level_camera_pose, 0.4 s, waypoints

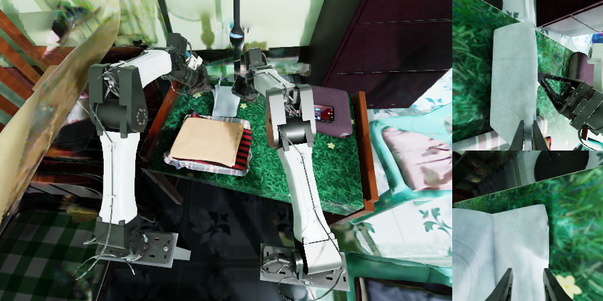R 16 639 628, -36 79 49, 85 50 -18, 34. L -87 569 597, 60 75 27, 78 -62 -2, 9. Camera 686, -5 87 49, 100 5 0
R504660407464579549585550482034 L478642399560575527578438498009

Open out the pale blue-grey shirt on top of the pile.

R505662407464579549585550481034 L478642399560575527578438497000
